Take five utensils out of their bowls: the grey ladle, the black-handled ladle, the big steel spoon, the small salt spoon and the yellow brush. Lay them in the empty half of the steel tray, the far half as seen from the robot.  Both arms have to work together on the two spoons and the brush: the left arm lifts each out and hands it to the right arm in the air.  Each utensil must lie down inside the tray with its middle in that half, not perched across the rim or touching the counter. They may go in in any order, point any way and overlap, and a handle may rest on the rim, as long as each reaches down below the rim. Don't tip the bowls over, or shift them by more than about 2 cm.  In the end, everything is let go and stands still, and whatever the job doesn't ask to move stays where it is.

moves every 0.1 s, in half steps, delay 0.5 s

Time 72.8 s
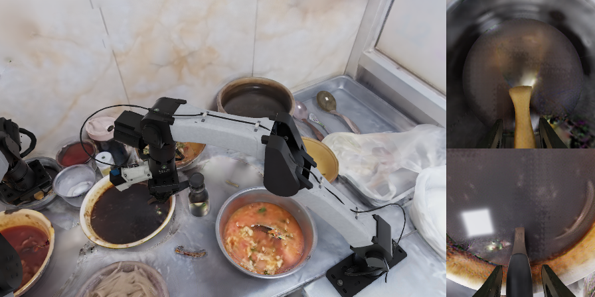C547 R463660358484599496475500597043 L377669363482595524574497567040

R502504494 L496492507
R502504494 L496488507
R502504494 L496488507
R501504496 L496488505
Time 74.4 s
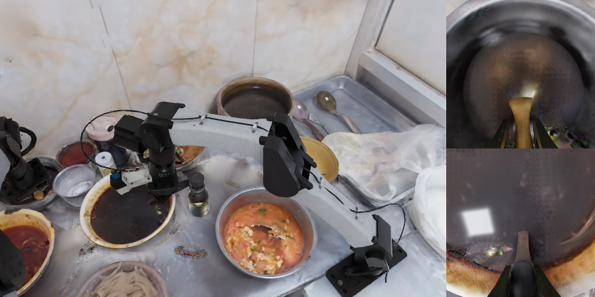C547 R463663357485599495475501597025 L376669365479595525573498568028

R483446507497500520490 L503462497507500504490
R480422510495500528490 L506446494508502507490
R480398510492500535490 L515424488511500510490
R480374510490500541490 L522402484516500514490
R485362512490500543490 L529384483519502517490
R488362511490498543490 L534376482521502518490
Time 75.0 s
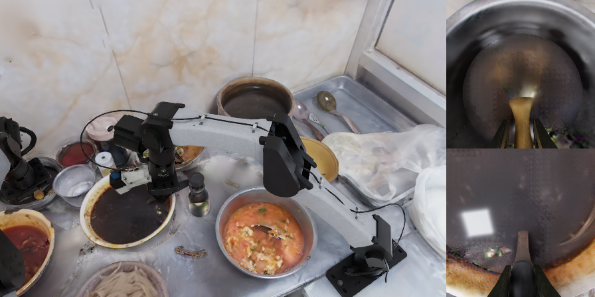C547 R462663357484599496475500597025 L375669365479594526573498569027

R489370507490498541490 L534382480521500518490
R492376504489496538490 L533392477520498515490
R495388502490496535490 L527410477514498513490
R497396503493498533490 L521422482513500511490
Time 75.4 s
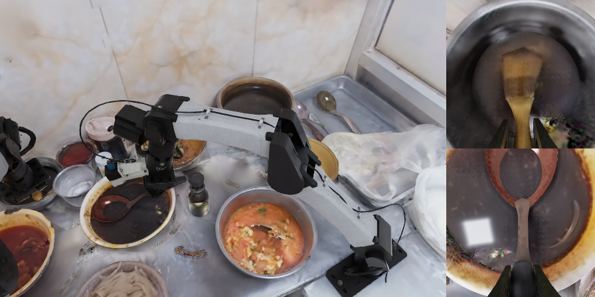C547 R459655357473596492475501597025 L377665363475593528573499569027

R496410505497498528490 L515444488510500508490
R504426501497498520490 L510460491508500507490
R506442502497498514490 L508468494507500504490
R505450504498500512490 L508470494505500504490
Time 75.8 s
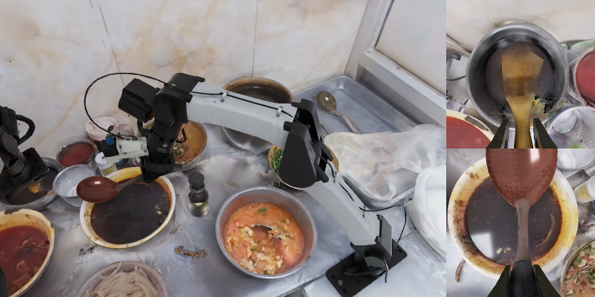C547 R457643358459590488475502597025 L381650360468588536573499568027

R504450506500500513490 L508466496508500503490
R502448507499500515490 L510466497508502503490
R502450507500500513490 L508470496506502502490
R501456504502500511490 L504478499
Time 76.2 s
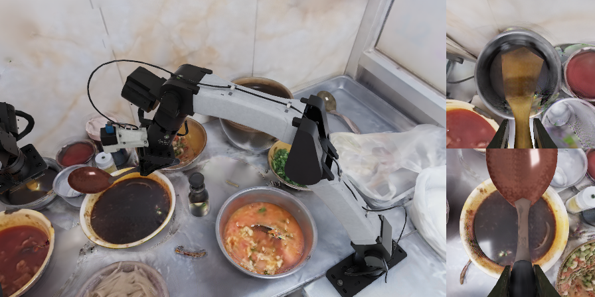C547 R455637358452587486475502597025 L383646359465586538573499569027

R497470501501498509490 L502492501
R499486497
hold
R499504502
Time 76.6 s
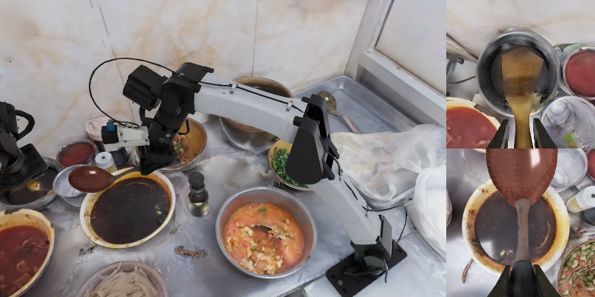C547 R456636358451586485475503597025 L383644359465585539573499569027

R499504504
R499504502
R499504502
R499504502
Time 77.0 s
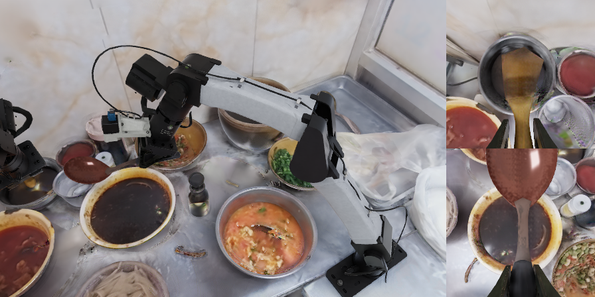C547 R456631358447584485474502597025 L384642359464584541573498568027

R499504502
R500504500
R500504500
R500504500
R516504508501506498490
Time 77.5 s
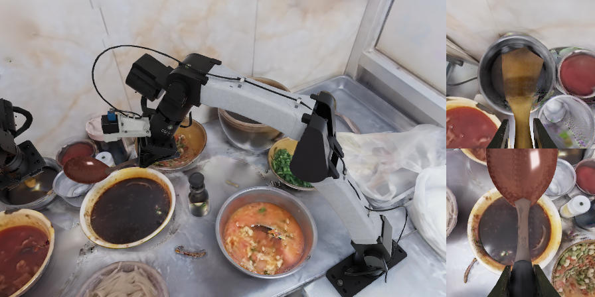C547 R456630358447583485474501597025 L384642359464584541573498568027

R532502513501512498490
R560500523499520496490
R577494528499526496490
R586492534499532497490
R588498534499534496490
R588506532498534493490
R586514534496534492490
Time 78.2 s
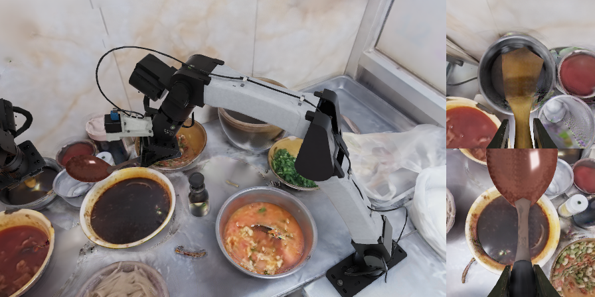C547 R458631360446583486475500597025 L384642359464584541573498568027

R586516534496534492490
R588518534496536494490
R588516534496536494490
R588518532496536494490
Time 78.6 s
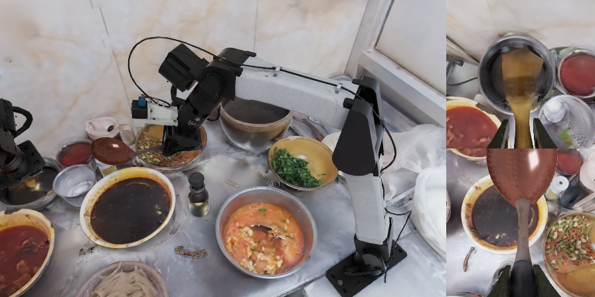C547 R470627365443582495489499599025 L384642359464584541573498568027

R586520534498534495490
R586522532496534492490
R586522532496534492490
R586524532496534494490
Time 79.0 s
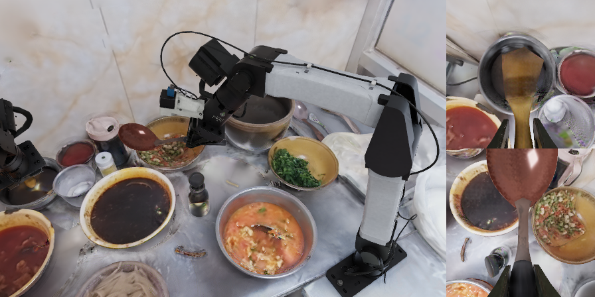C547 R483626371442582503504499600025 L384642359464584541573498568027

R586526532496534494490 L510496495503500497490
R586524532496534494490 L522492493504500493490
R585526531496534494490 L539484484509502486490
R586526532496532494490 L555474476513504481490
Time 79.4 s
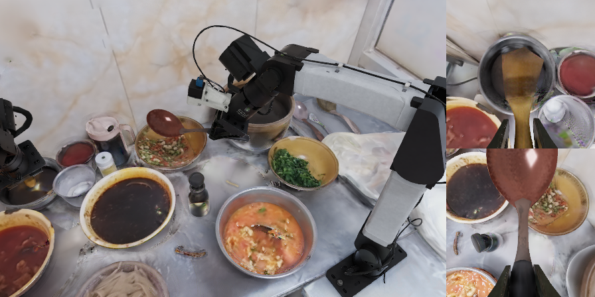C547 R496626376443581512520499598025 L384641359464584541573498568027

R586526532496532494490 L565458471519502477490
R585526529496532494490 L568444475524502474490
R586528527494532494490 L572446474524502472490
R586528527493532496490 L574456475520502471490
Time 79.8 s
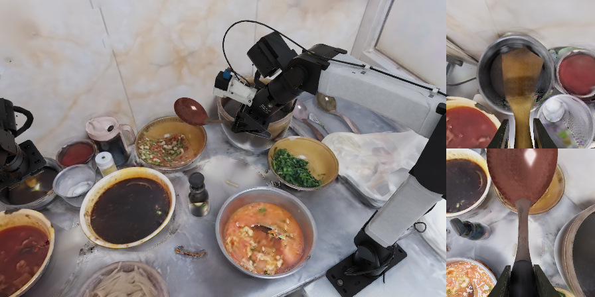C547 R510625382446581521536499593025 L385642359465584541573497568027

R586528527493532496490 L576464475519502470490
R585530525493532496490 L577466478519504470490
R583530524493530496490 L577466478519504469490
R583530524492530497490 L577466478519502469490
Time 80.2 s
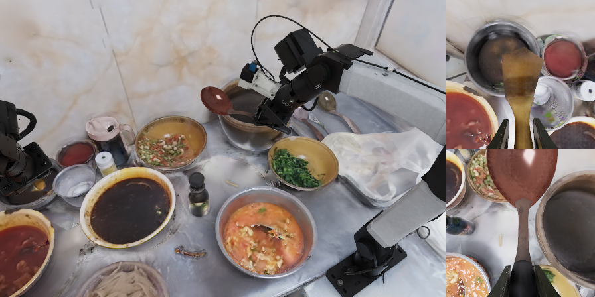C547 R523625388449581530550499587025 L393638355474585546574487566027

R583530524492530497490 L579468478519502469490
R581528523492528497490 L581470479519502469490
R578528525492528497490 L580474481519504469490
R576528524492528499490 L580474483517504468490
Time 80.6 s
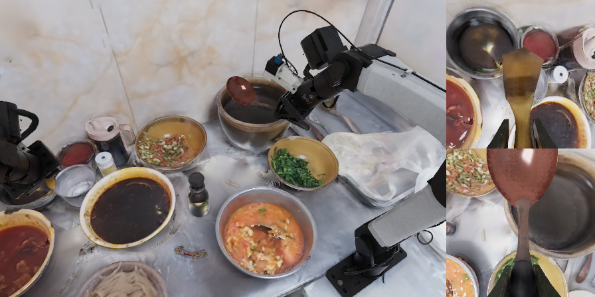C547 R536625394455580539563498577025 L404633353485583554573472563027

R577528522492526499490 L580478483515504469490
R576528524492526499490 L582480484515502469490
R576528526492526499490 L581482485515502467490
R574530530492524499490 L579482487515502467490
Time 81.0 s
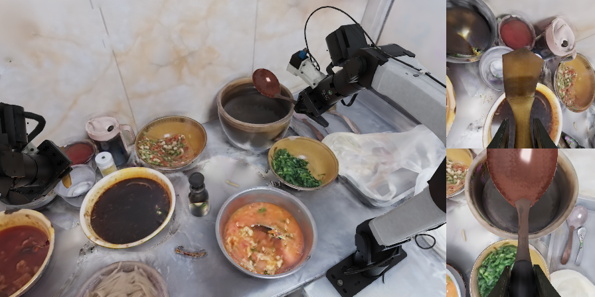C547 R550626399462580546576499565025 L416629352496578562569457558027

R574530532491526501490 L576486488513502468490
R574526536493526502490 L578488489513504468490
R574520538496524501490 L578490489513504468490
R574516542496524501490 L576492488511504468490
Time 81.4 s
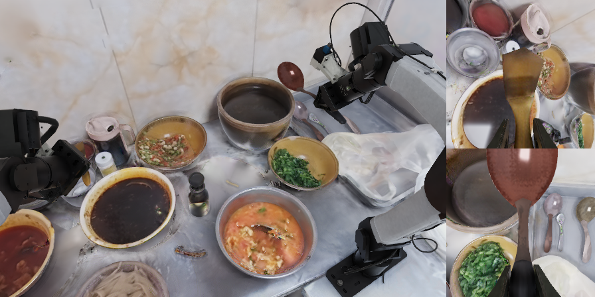C547 R564626404470580552586499552025 L428626352507572569565444552027

R571522545496522501490 L575492490510504470490
R570530549495520502490 L573492491510502470490
R565540552495516502490 L573494491510502470490
R560546554495512502490 L572494489510502470490
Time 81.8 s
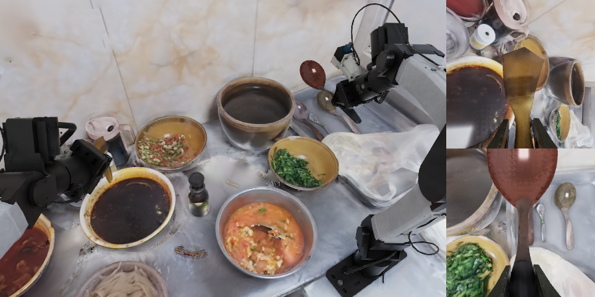C547 R577628408478581554592500538025 L440624353518564575558431545027

R551552555495506502490 L569494490510504470490
R546556556 L569494490508504471490
R544560557 L566496491508504471490
R541562558 L568502492507504473490
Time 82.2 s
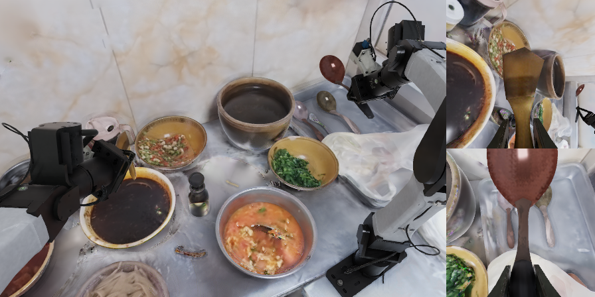C547 R589630416485581557596499527025 L453623355527554580549421537027

R541562558 L565512495505502472490
R539564558 L565522497503502473490
R539564558 L561530500500500475490
R540566556 L561534502500500477490
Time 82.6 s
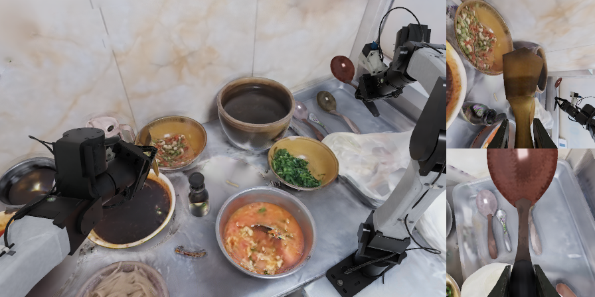C547 R599636424487581557598500522025 L466620357536542583539412527027

R538570555 L560530504500500477490
R539574553 L558528503500500477490
R530584542 L554528502501500477490
R520586528 L550526502501500479490
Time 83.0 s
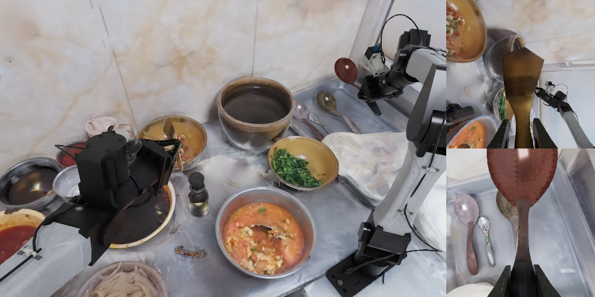C547 R606643434487581557598500522025 L479616357545527585527405516027

R510576514493500502490 L534530499497500484490
R502570505493500502490 L527528501496500486490
R498568499493500502490 L523520501500500487490
R496576492490500503490 L523518501499500489490
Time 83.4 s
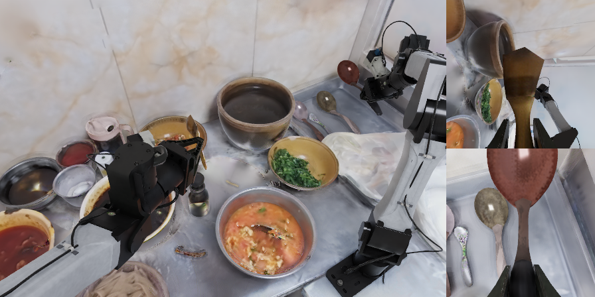C547 R613652443487581558598500522025 L491615359549516585515402509027

R493586483485500506490 L519518500499500491490
R490586480483500507490 L513512500499498491490
R492580480485500506490 L513504500501498492490
R492574480488500504490 L513504500501500492490
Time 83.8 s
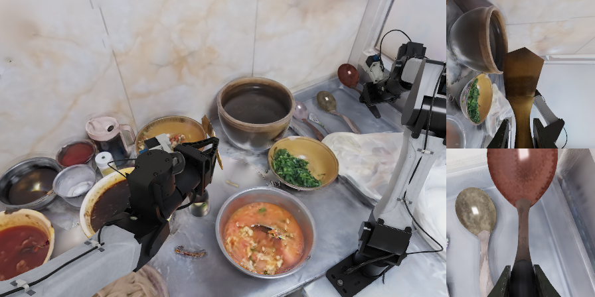C547 R615657448488579560597498522025 L498616360552509585507400506027

R492574480485500506490 L514502503503500492490
R491578478485500506490 L514500503503500492490
R492574480485500506490 L511498504502500494490
R493568478485500506490 L506494502
